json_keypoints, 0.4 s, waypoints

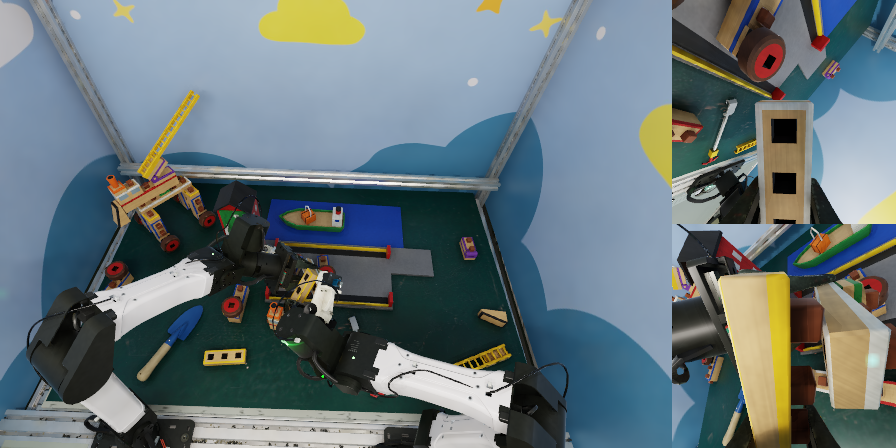R 220 -4 198, 76 41 -51, 1 -79 -61, 27. L 318 -27 172, 19 -83 -53, 63 -31 71, 31. Camera -115 -76 901, 62 -1 -78, 3 -100 3
{"right": {"points": [129.7, -52.5, 259.9, 220.1, 14.8, 212.6, 220.8, -22.2, 184.2]}, "left": {"points": [295.2, 72.5, 235.8, 334.6, -34.6, 190.6, 302.3, -18.9, 154.2]}}

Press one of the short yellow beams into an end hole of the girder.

{"right": {"points": [133.5, -50.9, 264.2, 227.0, 4.7, 212.6, 227.2, -10.9, 200.0]}, "left": {"points": [295.6, 72.9, 235.6, 325.9, -29.1, 179.2, 313.3, -23.0, 164.9]}}
